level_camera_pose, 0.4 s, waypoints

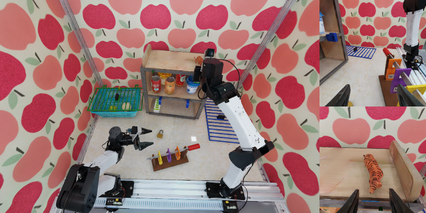R 218 403 569, 11 22 97, 99 -2 -11, 47. L -51 673 318, 99 2 13, 13 0 -99, 69. Camera 867, 0 78 62, 100 0 0
R554601392511522597599498489047 L487668329599502513513500401069

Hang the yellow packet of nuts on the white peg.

R552600377501527596600491501055 L487668329599502513513501401070
